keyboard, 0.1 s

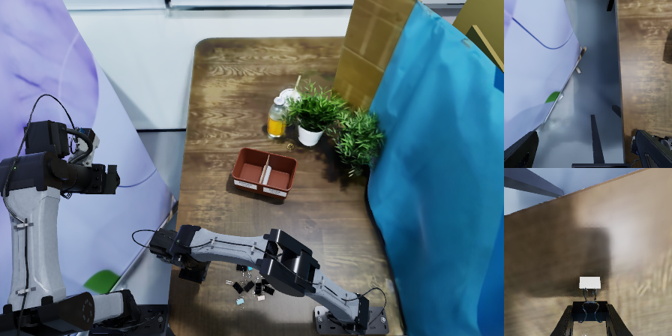R -143 932 243, 0 100 2, 24 -2 97, 31. L -371 653 385, 0 89 46, 100 0 0, 92. Camera 965, 1 84 55, 100 -1 0

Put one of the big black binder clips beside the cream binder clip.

R> x31
